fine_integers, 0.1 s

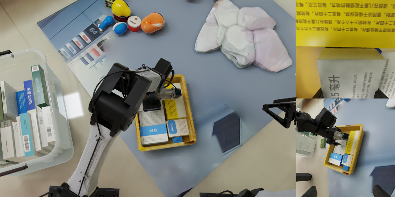R 274 -296 337, 42 70 -58, 41 -71 -57, 70. L 373 41 35, 3 2 -100, -98 -18 -4, 57. Camera 50 40 971, 34 1 -94, 4 -100 1
27426,-29553,33748,-22680,-2996,-7378,7029,37288,4145,3492,-23783,19904,-157,5667

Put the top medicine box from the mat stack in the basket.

27426,-29577,33761,-22687,-3003,-7375,6952,36662,3677,3380,-23773,20251,48,5376
